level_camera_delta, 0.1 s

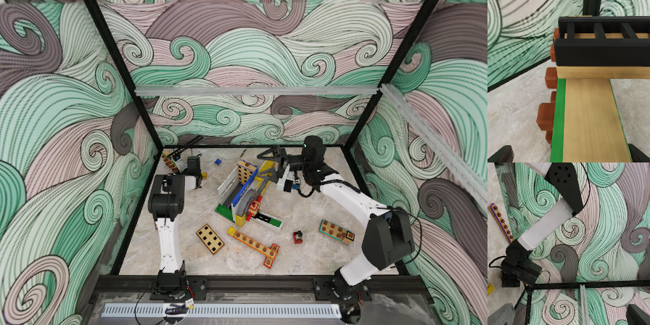R 53 532 434, -100 2 -9, -3 -100 7, 88. L -357 825 651, -69 42 59, 66 0 75, 85. Camera 876, -1 76 65, 100 1 0

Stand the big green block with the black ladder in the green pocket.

R500500500500500500499 L498504508500503499501
